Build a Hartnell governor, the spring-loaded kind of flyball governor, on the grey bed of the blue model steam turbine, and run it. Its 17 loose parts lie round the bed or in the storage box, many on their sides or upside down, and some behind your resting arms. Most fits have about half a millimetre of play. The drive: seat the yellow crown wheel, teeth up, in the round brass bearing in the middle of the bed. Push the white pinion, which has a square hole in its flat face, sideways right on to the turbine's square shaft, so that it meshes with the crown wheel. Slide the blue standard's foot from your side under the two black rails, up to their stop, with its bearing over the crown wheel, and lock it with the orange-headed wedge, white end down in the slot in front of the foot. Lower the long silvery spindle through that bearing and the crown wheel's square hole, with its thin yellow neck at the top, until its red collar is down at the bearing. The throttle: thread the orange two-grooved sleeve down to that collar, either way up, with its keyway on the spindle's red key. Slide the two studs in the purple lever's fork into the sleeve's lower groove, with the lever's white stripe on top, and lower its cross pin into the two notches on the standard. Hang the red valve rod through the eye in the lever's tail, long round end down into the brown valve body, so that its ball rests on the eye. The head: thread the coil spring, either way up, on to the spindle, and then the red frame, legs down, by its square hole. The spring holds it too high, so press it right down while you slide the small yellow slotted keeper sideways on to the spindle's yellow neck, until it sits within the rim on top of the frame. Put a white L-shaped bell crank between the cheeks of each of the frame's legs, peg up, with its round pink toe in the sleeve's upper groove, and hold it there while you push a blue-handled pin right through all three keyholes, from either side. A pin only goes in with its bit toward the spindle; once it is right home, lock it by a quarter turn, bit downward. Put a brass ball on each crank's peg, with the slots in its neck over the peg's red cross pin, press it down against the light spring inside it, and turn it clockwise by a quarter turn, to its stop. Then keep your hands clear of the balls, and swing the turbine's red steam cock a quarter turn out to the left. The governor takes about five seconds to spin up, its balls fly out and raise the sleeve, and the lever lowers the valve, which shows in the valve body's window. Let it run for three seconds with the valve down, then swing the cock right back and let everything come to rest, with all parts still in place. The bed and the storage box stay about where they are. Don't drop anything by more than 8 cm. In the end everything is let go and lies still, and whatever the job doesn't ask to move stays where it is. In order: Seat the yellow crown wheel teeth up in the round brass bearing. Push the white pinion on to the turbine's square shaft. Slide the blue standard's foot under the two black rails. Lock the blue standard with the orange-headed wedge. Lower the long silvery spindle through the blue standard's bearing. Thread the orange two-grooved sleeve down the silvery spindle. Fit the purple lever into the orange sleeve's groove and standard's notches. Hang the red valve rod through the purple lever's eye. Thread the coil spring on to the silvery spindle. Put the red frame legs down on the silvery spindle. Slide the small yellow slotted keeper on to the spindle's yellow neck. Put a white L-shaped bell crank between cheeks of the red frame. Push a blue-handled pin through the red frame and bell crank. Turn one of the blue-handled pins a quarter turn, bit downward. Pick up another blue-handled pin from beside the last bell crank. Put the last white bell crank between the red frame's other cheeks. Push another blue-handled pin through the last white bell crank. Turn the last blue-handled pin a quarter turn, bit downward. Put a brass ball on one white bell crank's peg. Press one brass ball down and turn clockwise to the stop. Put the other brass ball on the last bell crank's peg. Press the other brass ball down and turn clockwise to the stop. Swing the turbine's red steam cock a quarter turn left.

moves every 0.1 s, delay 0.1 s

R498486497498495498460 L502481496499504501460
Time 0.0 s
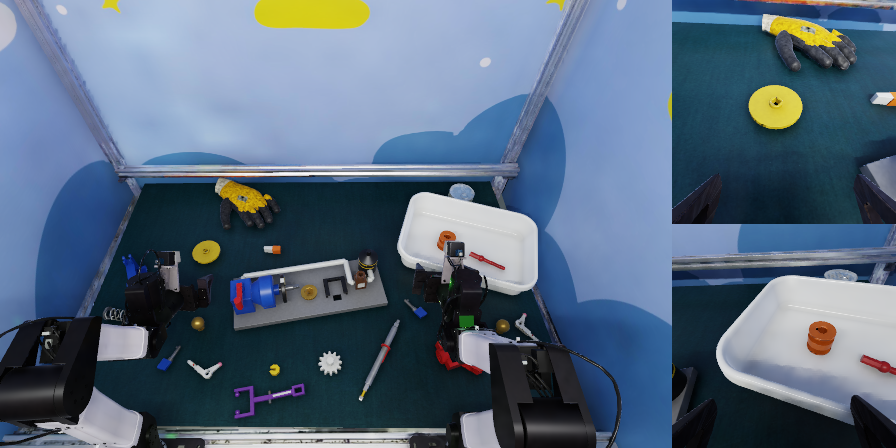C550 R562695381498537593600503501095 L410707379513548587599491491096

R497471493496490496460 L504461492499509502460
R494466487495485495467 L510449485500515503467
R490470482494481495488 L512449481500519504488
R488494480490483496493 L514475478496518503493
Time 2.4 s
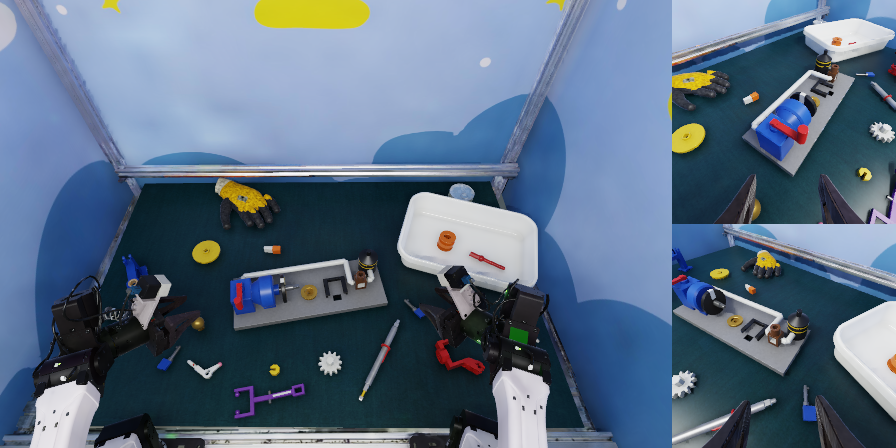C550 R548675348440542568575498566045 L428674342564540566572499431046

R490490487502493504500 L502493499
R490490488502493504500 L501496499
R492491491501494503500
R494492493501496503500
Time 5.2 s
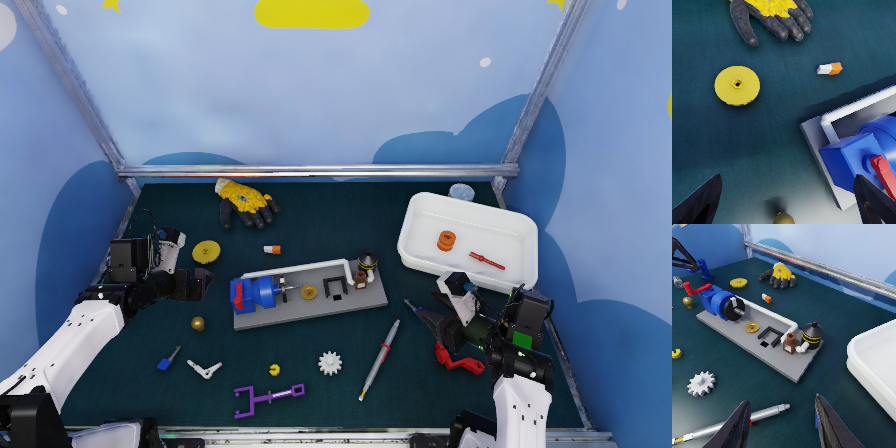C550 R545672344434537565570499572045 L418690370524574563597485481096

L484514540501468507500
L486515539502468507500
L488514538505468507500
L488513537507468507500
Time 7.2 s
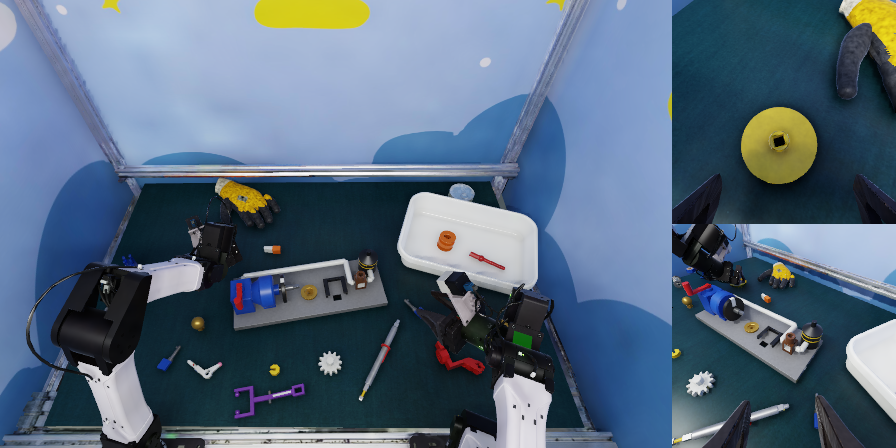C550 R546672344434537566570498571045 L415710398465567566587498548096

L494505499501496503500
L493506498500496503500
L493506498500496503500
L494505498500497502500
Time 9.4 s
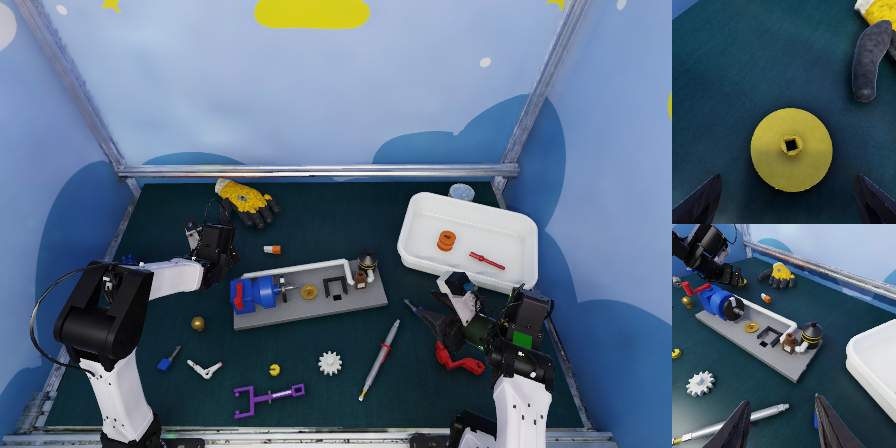C550 R546672344434537566570498571045 L411713398463568563586499551096

L501502510489510495500
L503503509488511495500
L503507509490509497500
L503510508493507498500
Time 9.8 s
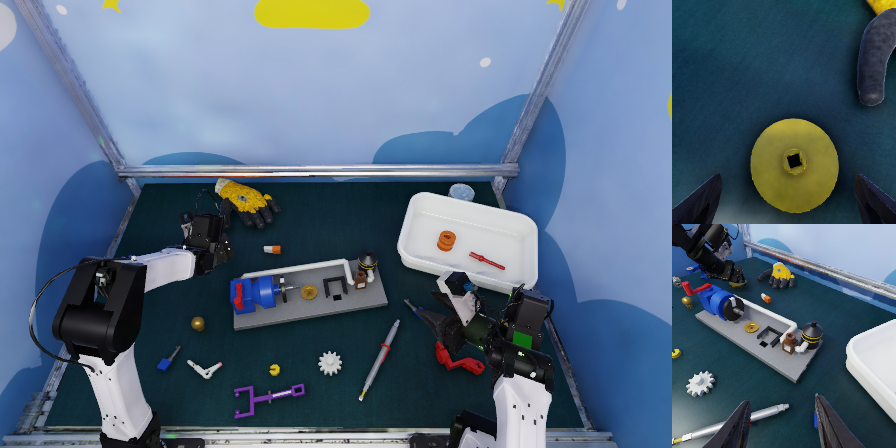C550 R546672344434537566570498571045 L409713401469574559589499546096

L504511507495506499500
L504506506497505499500
L503501509499504499500
L502498511501503499500
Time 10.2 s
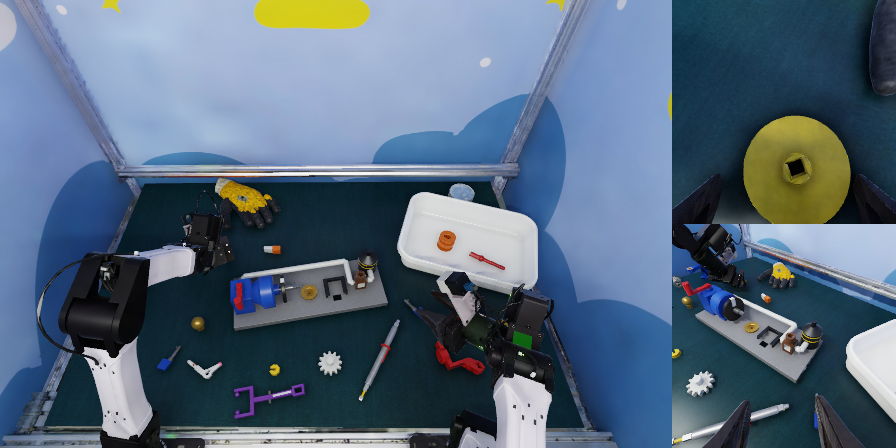C550 R546672344434537566570498571045 L409718402472578556590501543096

L502499512
L502501512
L502499513502502500500
L503499510
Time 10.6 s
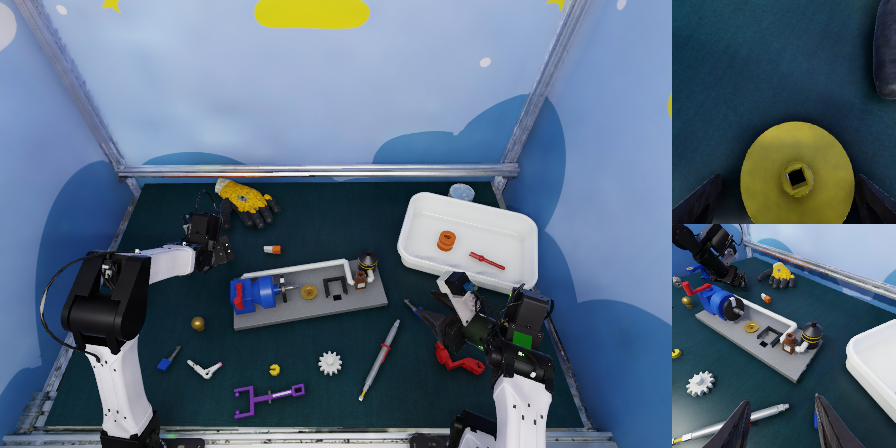C550 R546672344434537566570498571045 L408719403472578556590501543096

L503499508
L503499506
L502499505
L502499505
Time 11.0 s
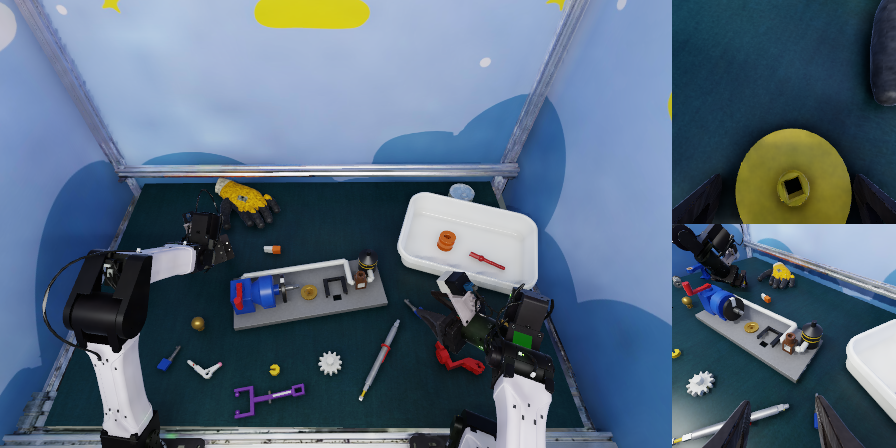C550 R546672344434537566570498571045 L408719404472578557590500543096

L502499505
L502499504
L502499502
hold
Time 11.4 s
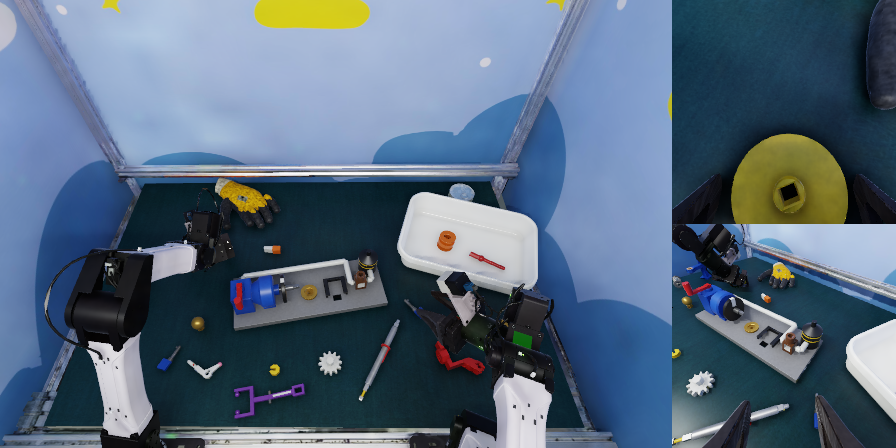C550 R546672344434537566570498571045 L409719406473577557591501542096

hold
hold
hold
hold
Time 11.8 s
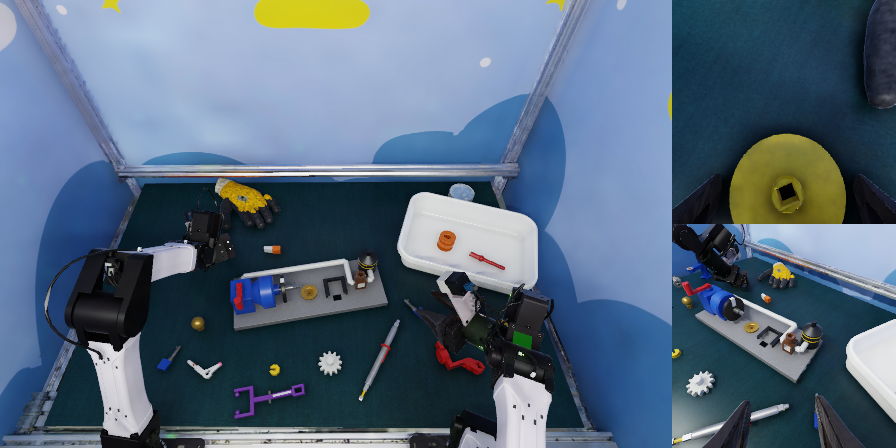C550 R546672344434537566570498571045 L409719406473578557591501542096

L500499500500500499460
L500499500500500499460
L500499500500500500460
L499499499500500500460
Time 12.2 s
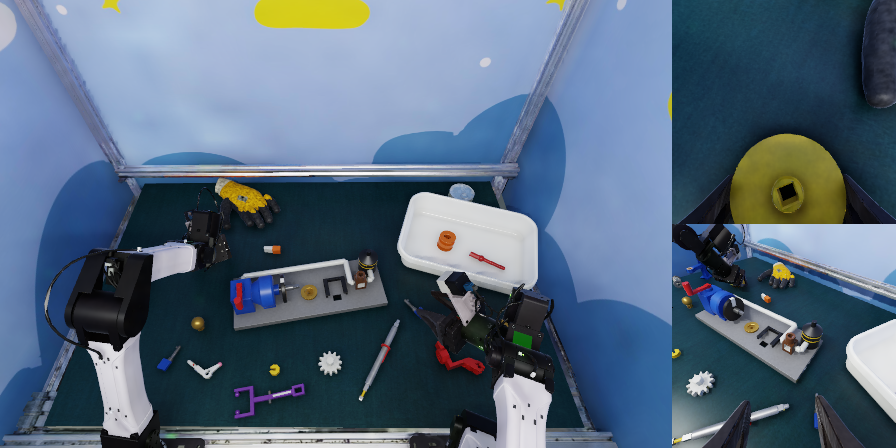C550 R546672344434537566570498571045 L409719406474578557591500541075

L499499499500500500460
L499499499500500500460
L499499499
L499499499
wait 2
R500500500500500500540 L509487502502500495490
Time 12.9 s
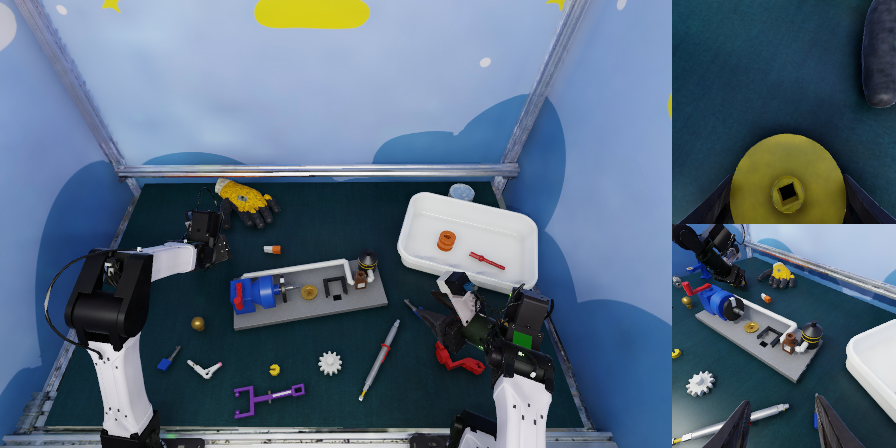C550 R546672344434537566570498571045 L409719406474578557591500541075

R500500500500500500540 L518476503503500491490
R500500500500500500528 L524468505504500488490
R500500500500500500507 L533460507507500483490
L540453511510499479490
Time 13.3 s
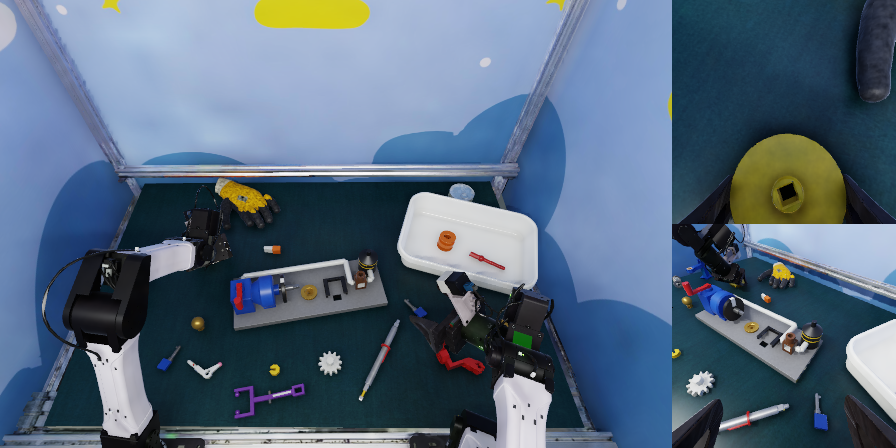C550 R546672344434537566570498571088 L411718405479580555591496542075

L536458510510500482490
L540459509509500480490
L542460508509499478490
L535465507508499481490
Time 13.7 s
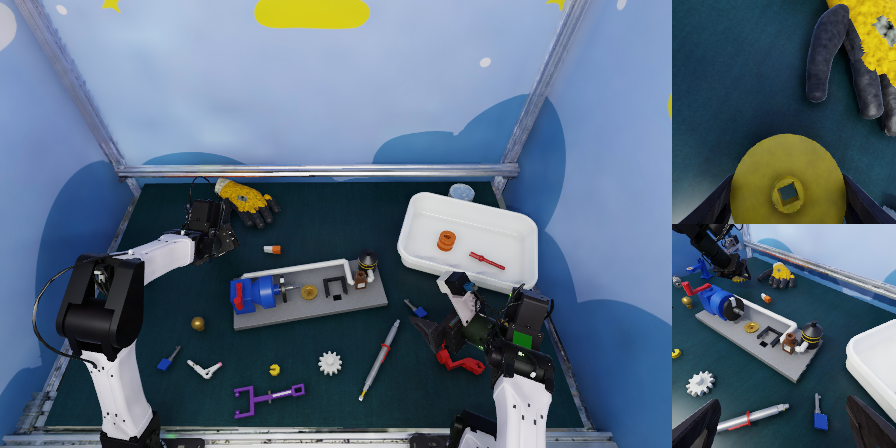C550 R546672344434537566570498571090 L420710406492580559588479542075

L540461507508500479490
L542457506508500477490
L536461506508500481490
L540457504508500479490
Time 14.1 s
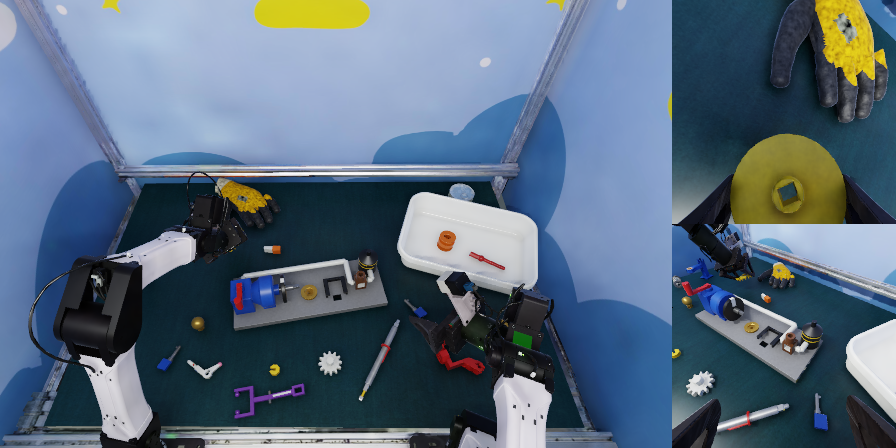C550 R546672344434537566570498571090 L429706406505580560583463542075

L543456503507500477490
L537460504506501481490
L540457502506501479490
L542454500505501477490
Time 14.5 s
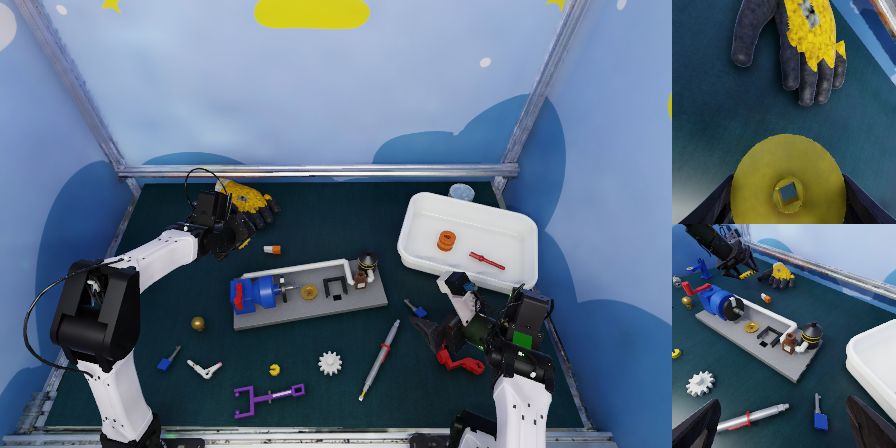C550 R546672344434537566570498571090 L438700406518577561575449542075

L536458499505501480490
L540455498504502479490
L542453495503503477490
L537457496503502480490
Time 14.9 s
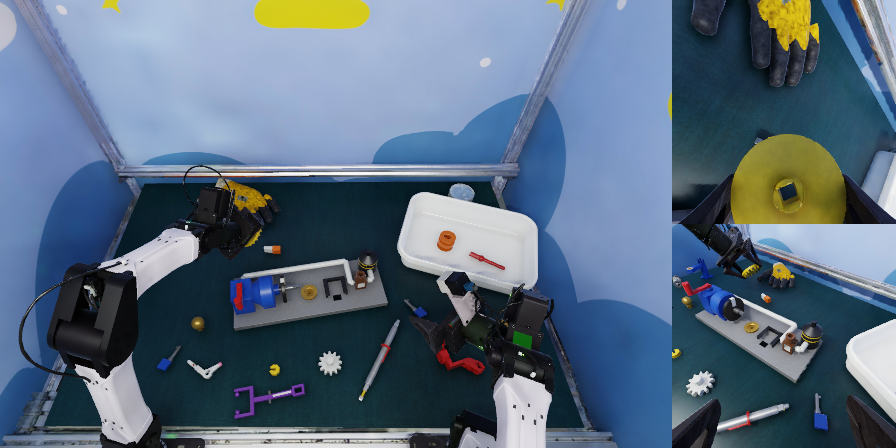C550 R546672344434537566570498571090 L446695404531574560565438543075

R491488510497497507500 L540453493503503478490
R483476521494495513500 L543450490501504476490
R475465530492493518500 L548446486500505473490
R472458533492493521500 L551442484499506472490
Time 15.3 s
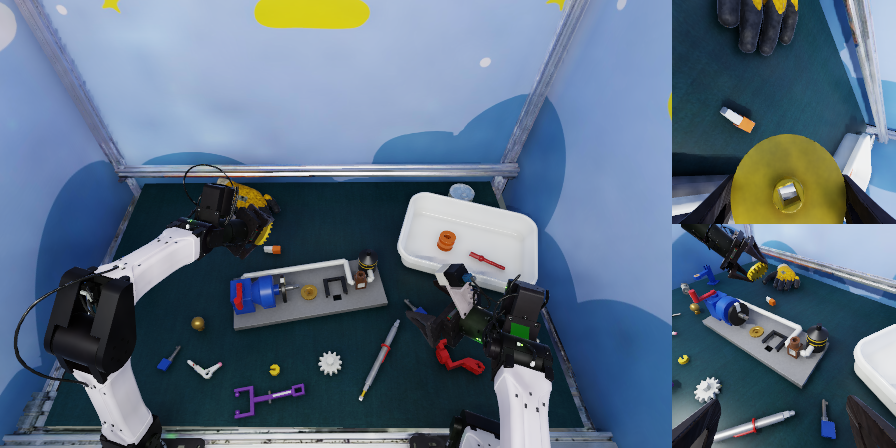C550 R543670347430537561568507573090 L455689401544569557553428546075

R468457532492492522500 L551441480497506471490
R465458530491491522500 L549440478496507471490
R463459526491491520500 L545443475495507473490
R462461523491491519500 L542444474494508474490
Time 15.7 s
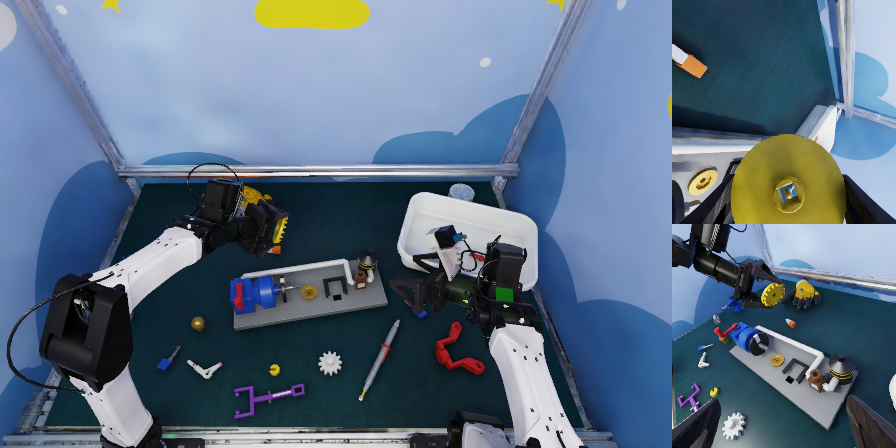C550 R533662358419530551558529576090 L468679395562561550537421550075

R470468516493493515500 L535450479496507479490
R468472514492492514500 L533450479496508480490
R465473514492491514500 L532450476496508480490
R466475513493491513500 L530453476496508481490
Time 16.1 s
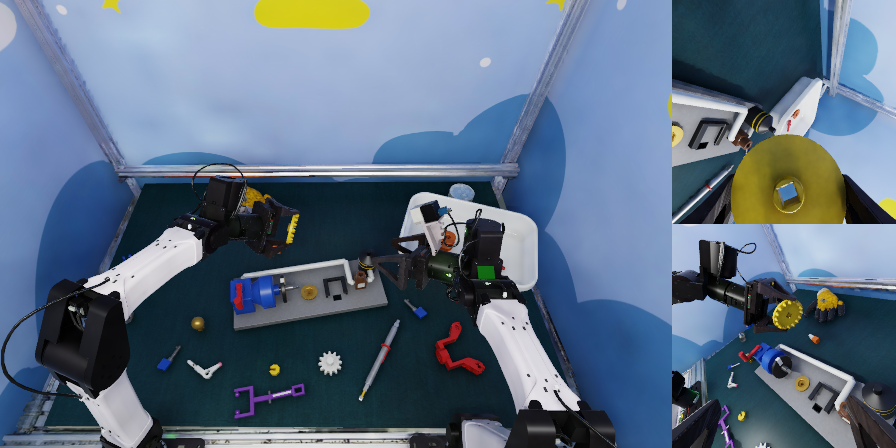C550 R523655364412523542547545576090 L476672390574553542525421556075

R464478512493492511500 L529451474496509482490
R464479510495493510500 L527452475496509483490
R464480509496493509500 L525454476497508484490
R472483508497496507500 L522457478498508486490
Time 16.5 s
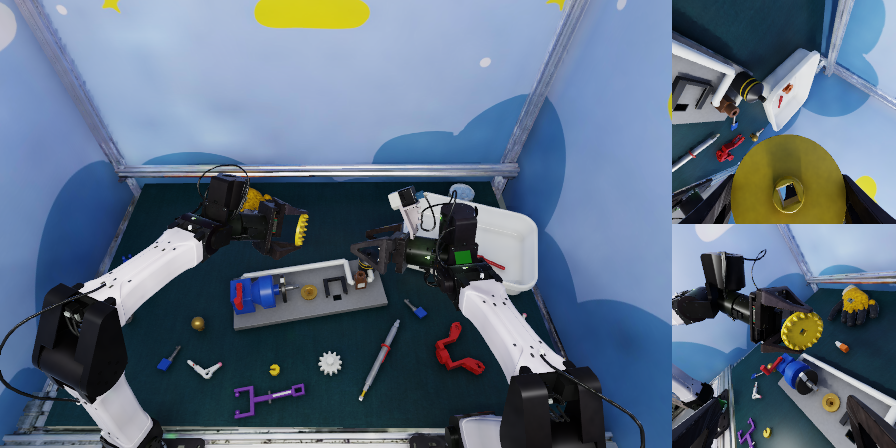C550 R511652367407517531535557574090 L482666384582547533518424562075

R480486508499499505500 L520459479499507487490
R486487507502500503500 L518460481500507488490
R489489507503501502500 L517461482500507489490
R491491507503501502500 L516462483502507489490
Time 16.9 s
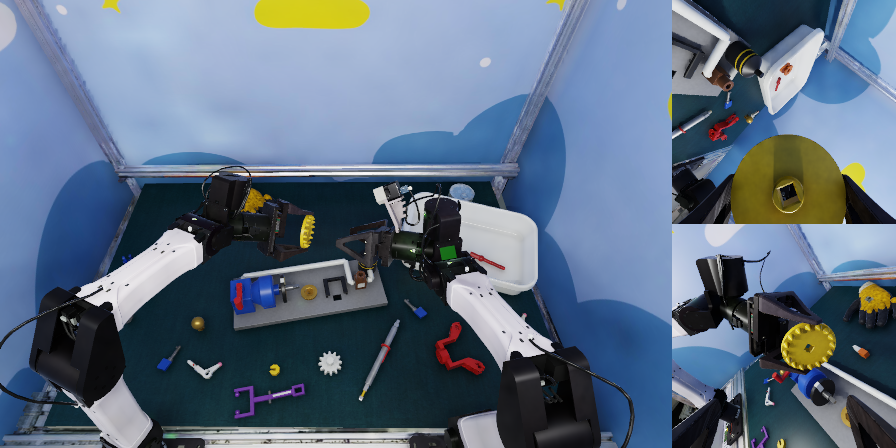C550 R505651368405515527530562573090 L486662380586542527515427567075

R492492506503501501500 L514463484502506490490
R492493506503501501500 L513464485503506490490
R492492506503501501500 L513465486503506491490
R492492505504501501500 L513466486503506491490
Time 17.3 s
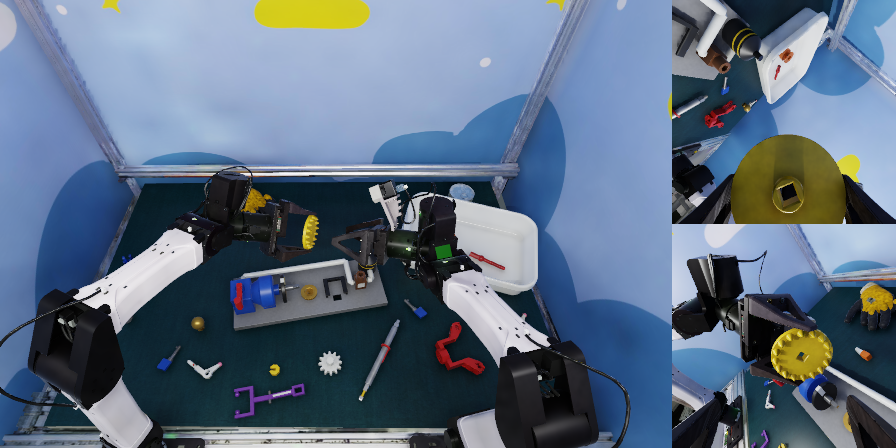C550 R503651369405514527530562572090 L488660377589540523513430570075

R493492505504501501500 L513467487504505491490
R495492504504501501500 L511468489505505492490
R497493504503501501500 L510469491506504493490
R497493504503501501500 L508471492507504494490
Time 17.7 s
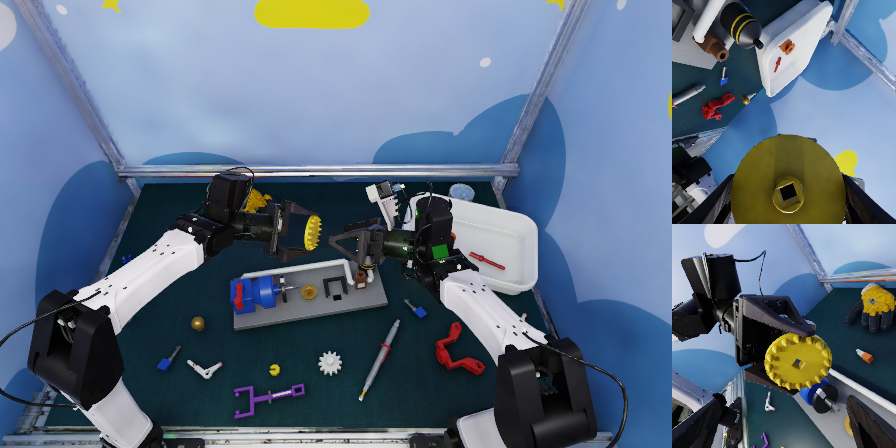C550 R501651370405514527530562573090 L489658376590538521512431572075

R497493504503501501500 L508471492507503494490
R497493504503501501500 L508471492507503494490
R498494503 L507473493506503494490
R499495502 L504482497505502496490
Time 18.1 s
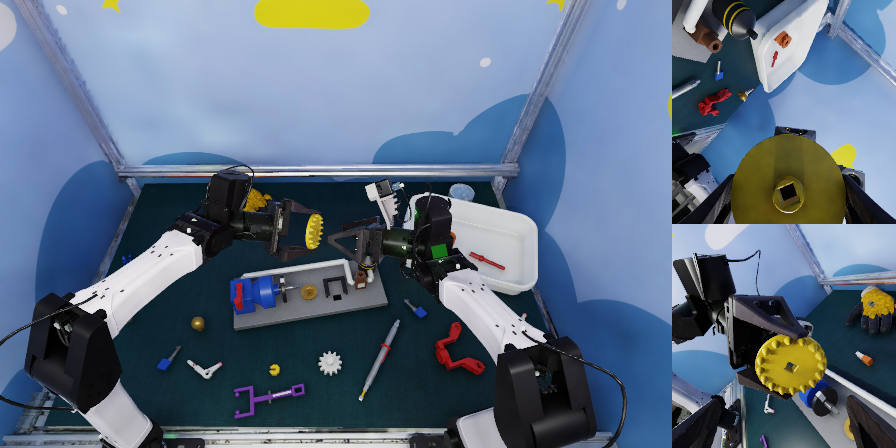C550 R501650370405513528530561573090 L490654374592535520511429570075

R500497501 L502492500502501498490
hold
L500504501
L500504501
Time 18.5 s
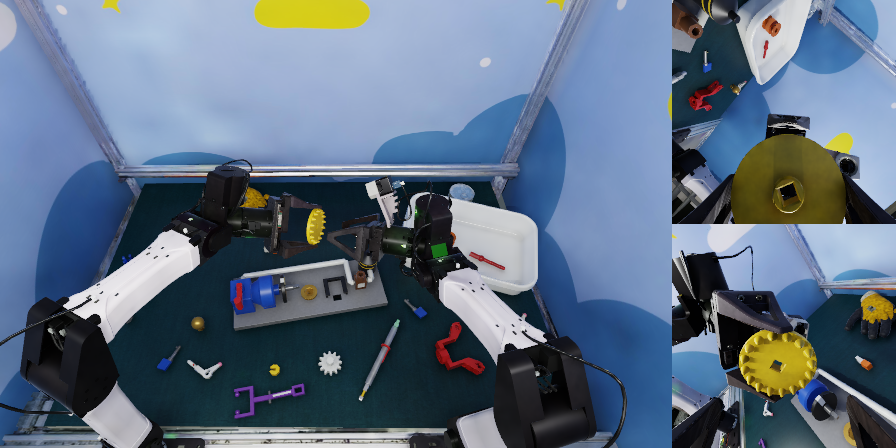C550 R501649371405512529530560574090 L491650374593531520510426567075

L500504501
L500504501
L500504502
L500504501
L500503501
L500503501
L500503501
L500503501
L500504501
L500504501
L500504501
L500503501
L500502501
hold
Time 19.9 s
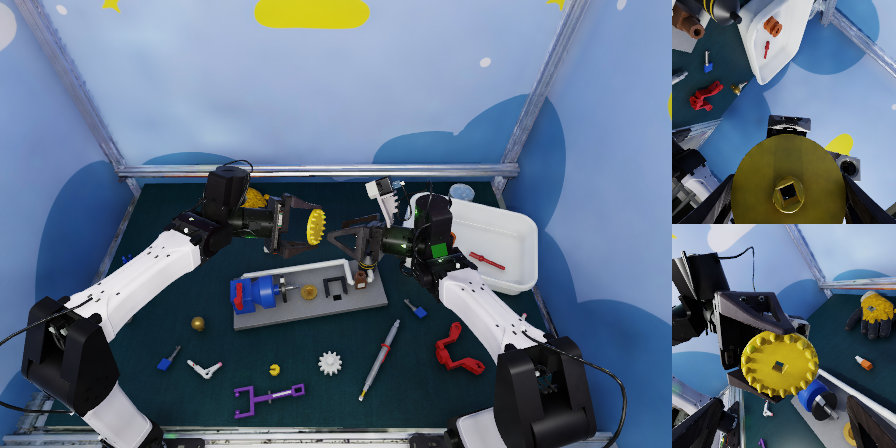C550 R501649371405512529530560574090 L491651374593531520510427567075

hold
hold
R490500501502500499500
R483500503504500498500
R483500503505500498500
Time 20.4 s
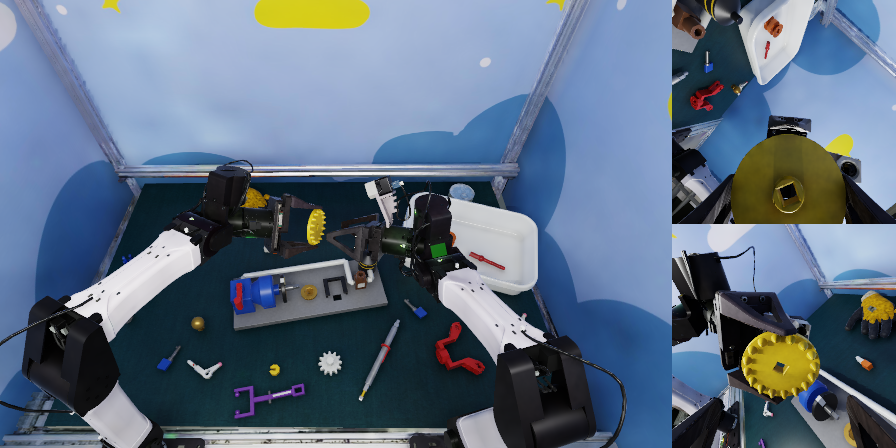C550 R499649371405512528530560574090 L491651374593531520510427568075

R485501505505501498500
R488500507504501499500
R488499507504501500500
R492498506504501500500
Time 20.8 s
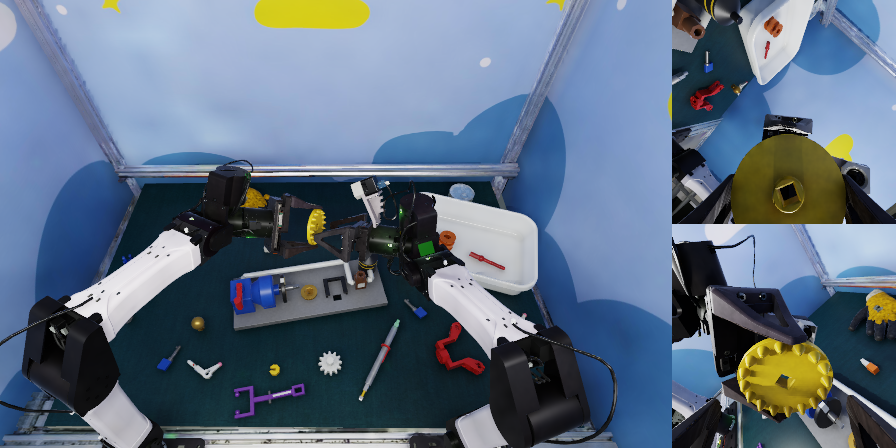C550 R494650371405514527530559575090 L491651374593531520510427568075

R493497504503501500500
R493496504503501500500
R491496504503501501500
R491498504
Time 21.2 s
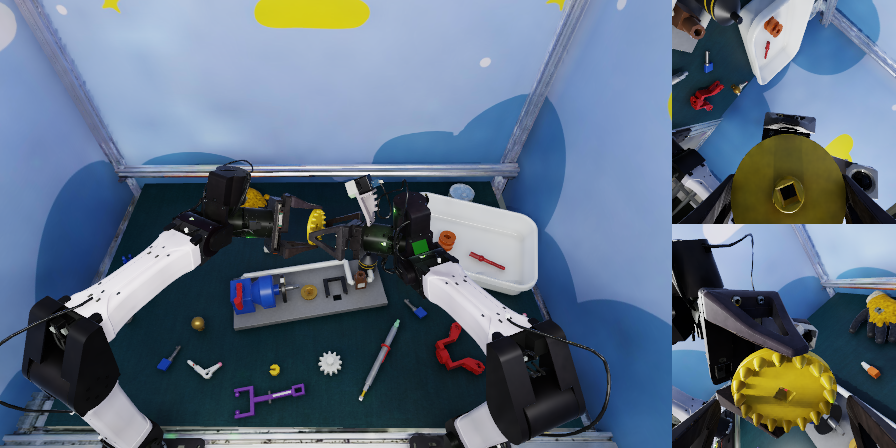C550 R492650372405514528530558576090 L491651374593531520510427568075

R491499505
R494498504
R497496504
R499495502
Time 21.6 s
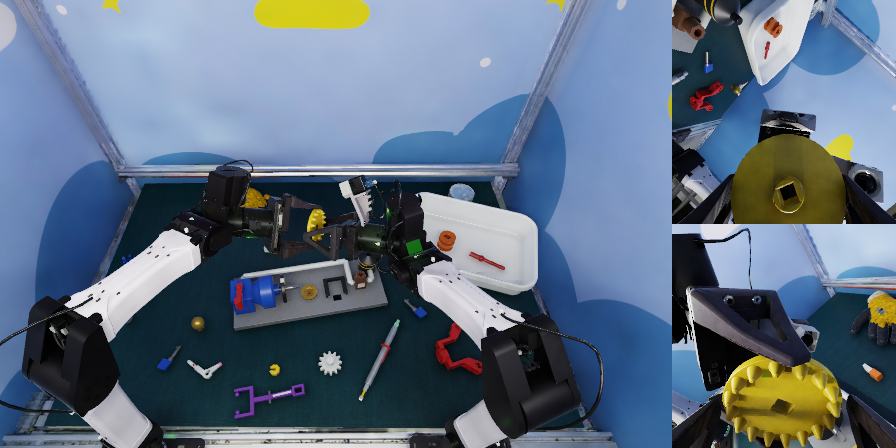C550 R489651373405514528531558576090 L491651374593532520510427567075

R499495502
R499496502
R499496502
R499497501
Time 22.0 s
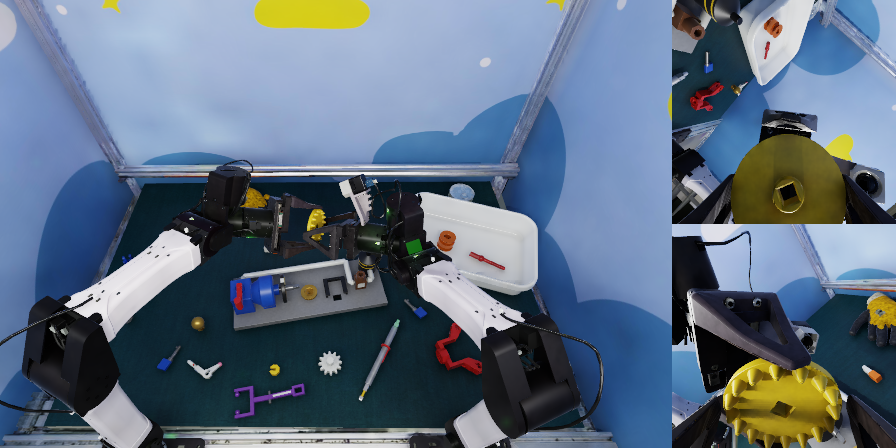C550 R489651373405514528531557576090 L491651374593532520510427567075

R499498500
hold
hold
hold
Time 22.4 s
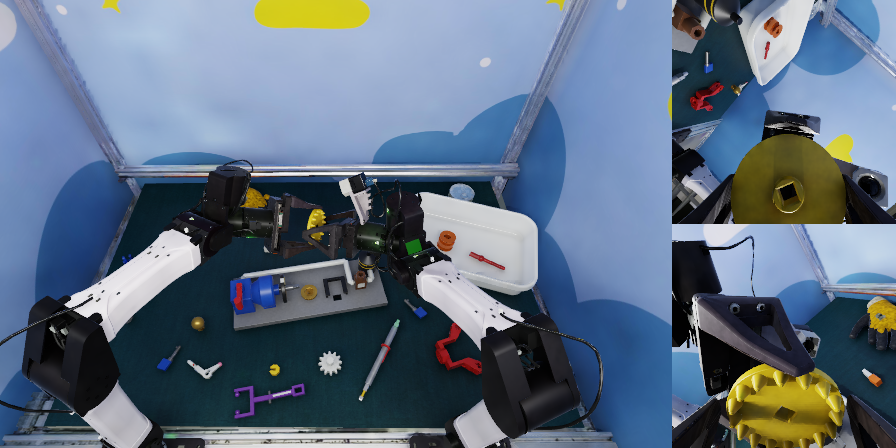C550 R489650373405512529531556577090 L491651374593532520510427567075

hold
R500501500500500499460
R500500500500500499460
R500500500500500500460
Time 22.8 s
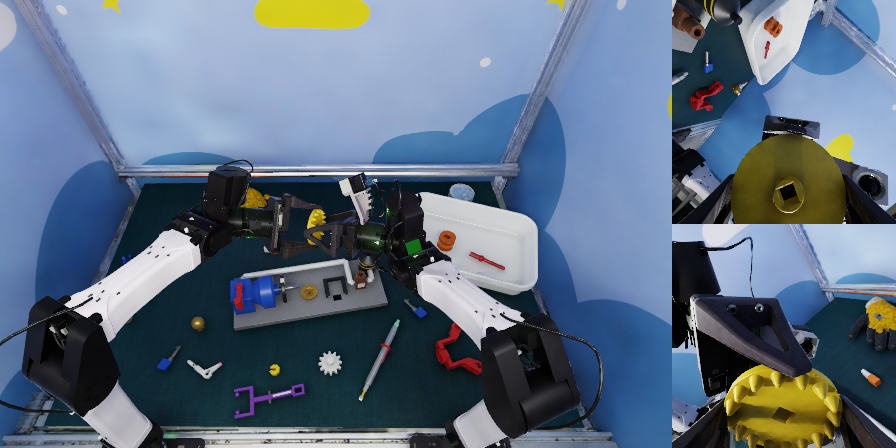C550 R489650374405513529531556577075 L491651374593531520510427567075

R500500499500499500460
R500500499500499500460
hold
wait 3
L500501500500500500516
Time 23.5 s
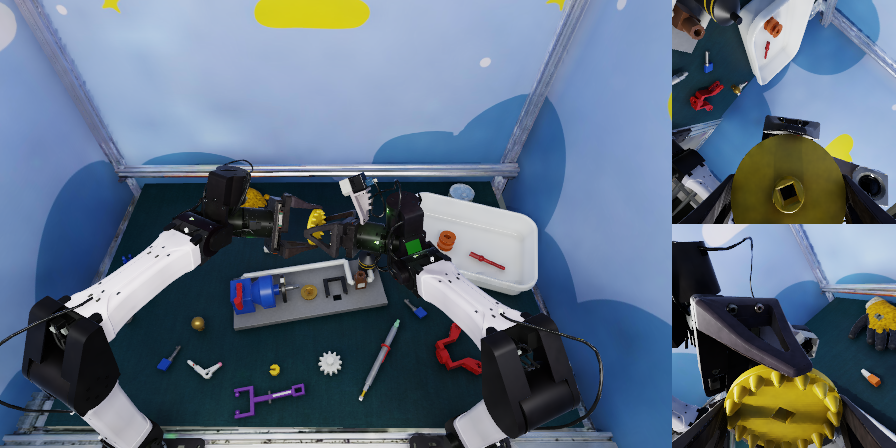C550 R489650374405513529531556577075 L491651374593531520510427567075

L500501500500500500516
L500501500500500500514
hold
R500498499
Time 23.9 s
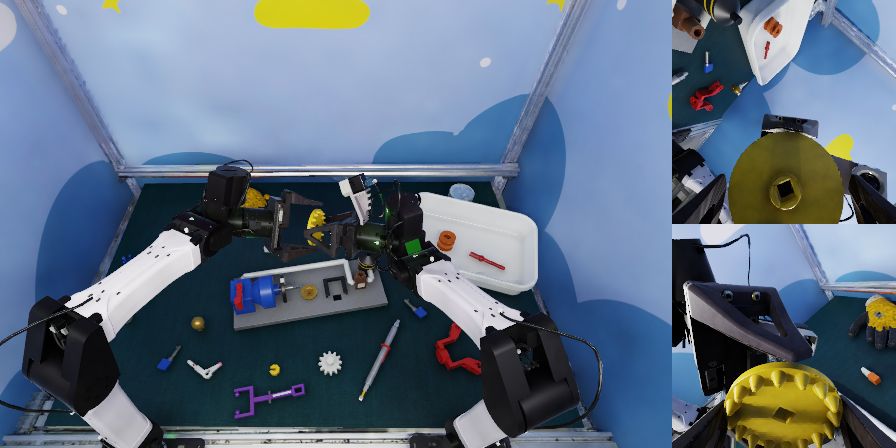C550 R489651374405513529531557576075 L491651374593531520510427567089

R500498500
R500498500
R500498500
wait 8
L489498498
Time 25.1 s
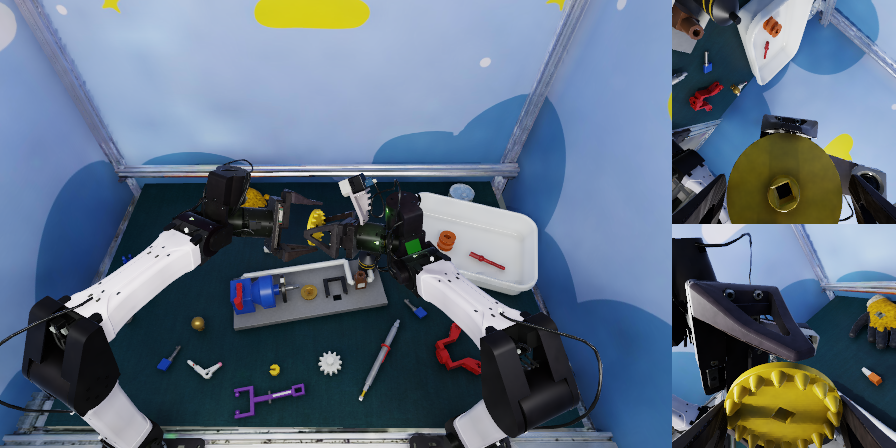C550 R489650373405513528531557576075 L491650374593531520510427567089

L477494497
L469491493
L464487488
L462486482507502502500
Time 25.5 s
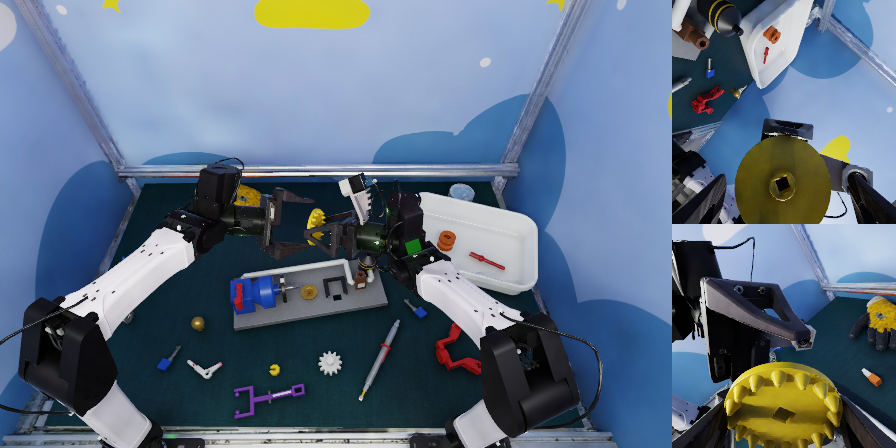C550 R489650374405513529531556577075 L486650376592532522509427567089

L462489479514504504500
L463495479519505506500
L465499480521505507500
R497502506493503499490 L469502480523506507500
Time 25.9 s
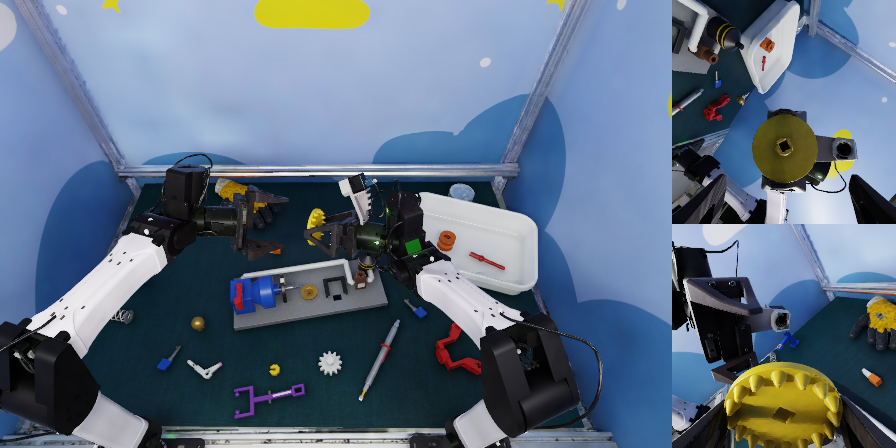C550 R489650374405513529531556577075 L473647373591532527512418556089

R494505512486505498490 L471502480523506508500
R491509516479507497490 L472501481524506508500
R490518518473509496490 L473501481525506509500
R491525516469510495490 L474503480525506509500
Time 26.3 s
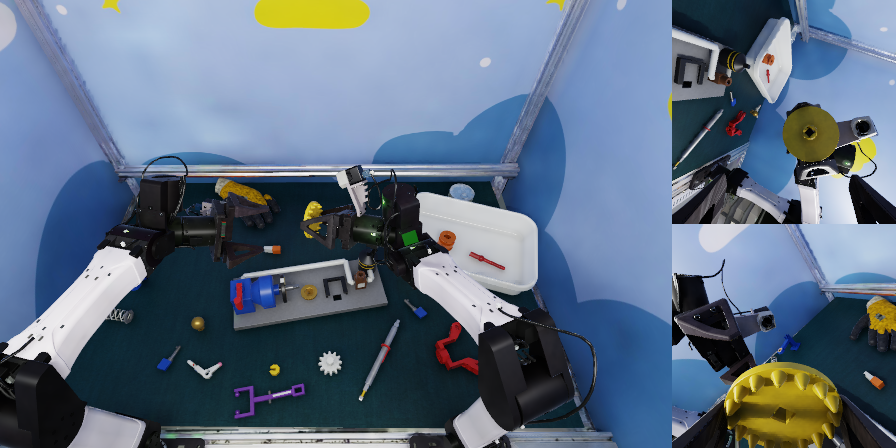C550 R487648377406515530532561572075 L464649370589533532521409536089

R492528515468511494490 L476503480525506510500
R493528514468512494490 L477504480524506510500
R494528513468512494490 L478504480524506511500
R495529511469513494490 L478506480524506511500
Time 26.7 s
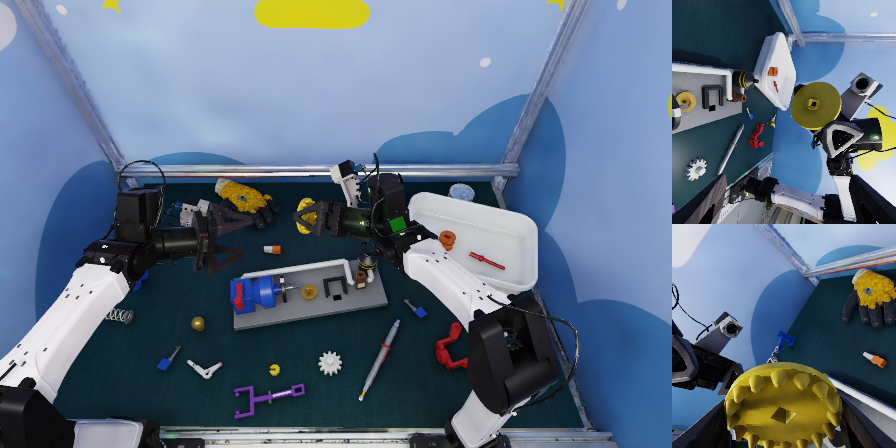C550 R484651382409526533540575552075 L455650366586534538532406513089

R495530509469513493490 L479507480524506512500
R496531507469513492490 L480508480524506512500
R496531505470513492490 L482508480523506512500
R498532504470514491490 L483509479523506513500
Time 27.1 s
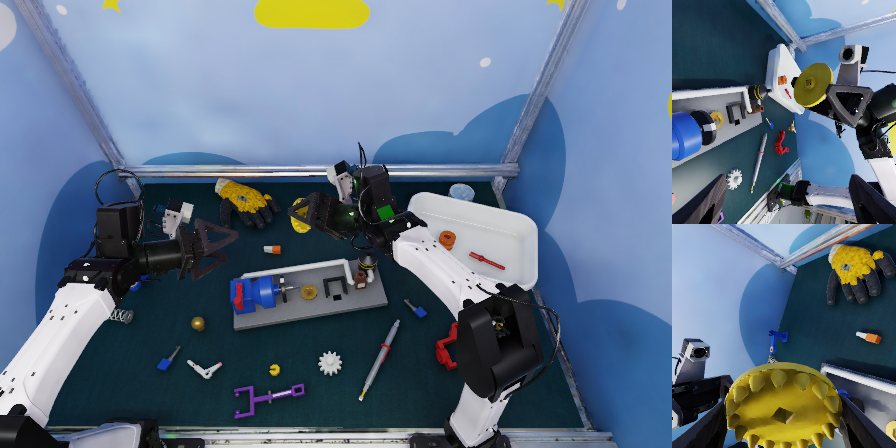C550 R481656385414538534548583529075 L448653362583535543543410491089

R499534502470515491490 L484509480523506513500
R500534500471515490490 L484510480523506514500
R501535498471515490490 L484511480522506514500
R502535497472516489490 L485512480522506514500
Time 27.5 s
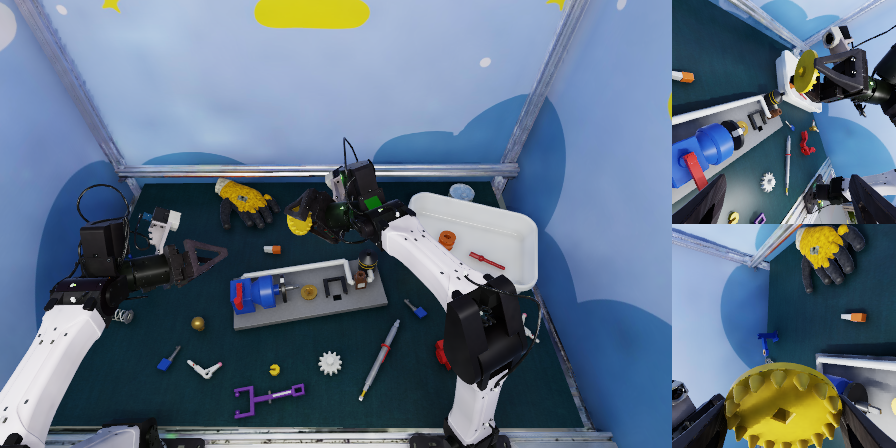C550 R479661387420551533555584503075 L442656357579536549554422470089

R503535496472516489490 L486513480521506515500
R505536494473517488490 L488513481521506515500
R506536492473517487490 L488513481521506515500
R508537490473518486490 L489515481520506516500
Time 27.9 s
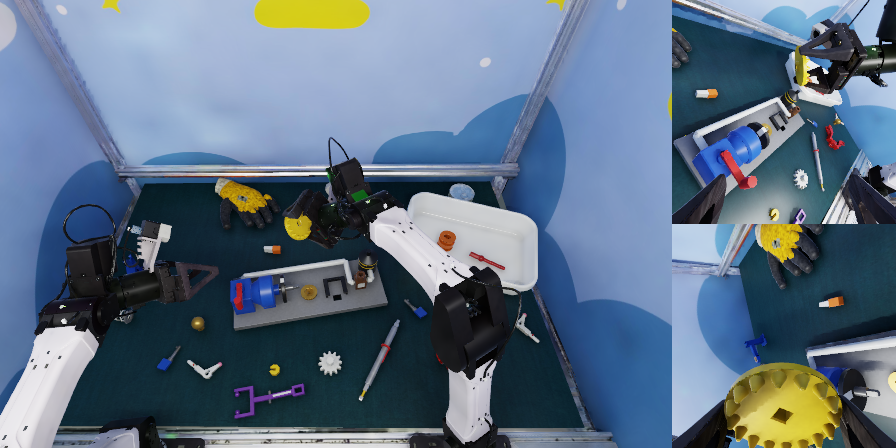C550 R478667388429563531560577479075 L437660353575537555564439453089

R508537489474518486490 L489516482520506516500
R510538487474518485490 L490516482520506517500
R512539486475518484490 L490517483519506517500
R514539485476519483490 L491517483519506518500
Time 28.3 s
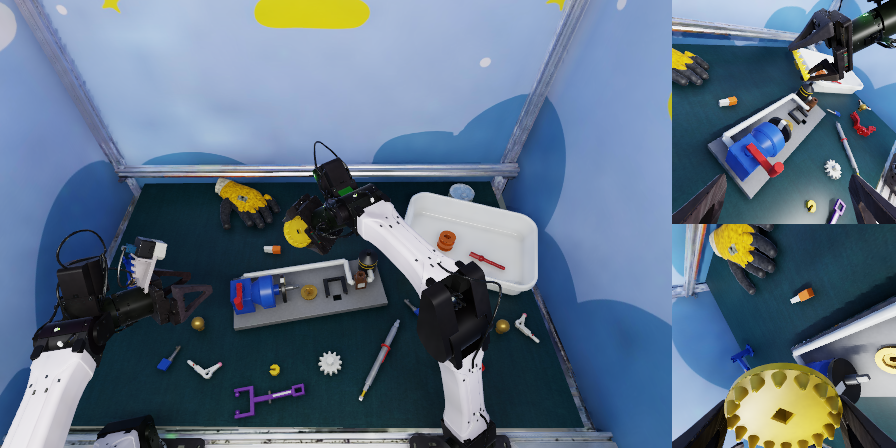C550 R478673387439575527562565456075 L433664349571538560571461441089

R515539483476519482490 L491518484519506518500
R517539481477519481490 L491520484518506518500
R518539480478519480490 L491520484518506518500
R520540478478520479490 L496513488512505513500
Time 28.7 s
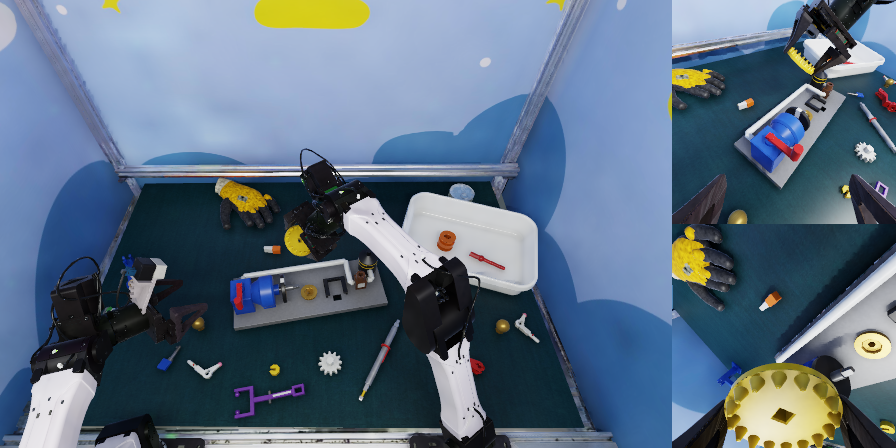C550 R479680385452585521560549437075 L429670345565539565574487434089

R522540477479520478490 L500508491507504507500
R524539476480520477490 L503503494503504503500
R526539474481520476490 L502504494
R527539474482520475490 L502503495
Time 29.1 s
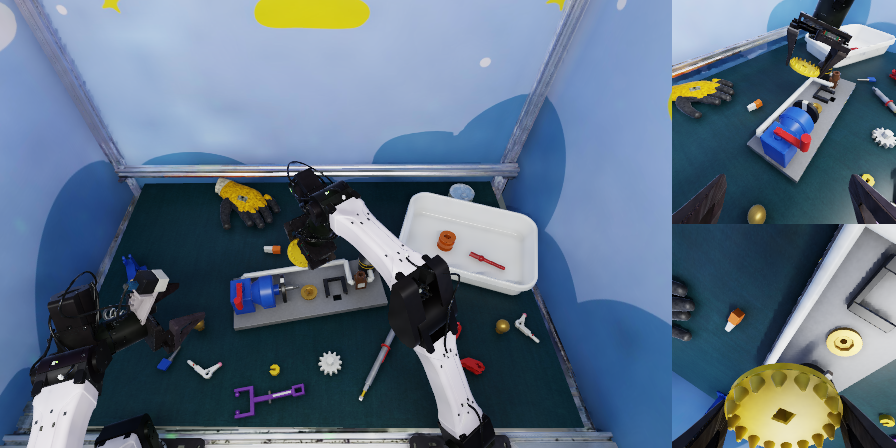C550 R480688382468594514554531422075 L428671343563539567572501431089

R529540473483520474490 L503503495
R530545473485519474490 L503503495498501498500
R530547474487517475490 L503502496
R529542476489514477490 L502501497
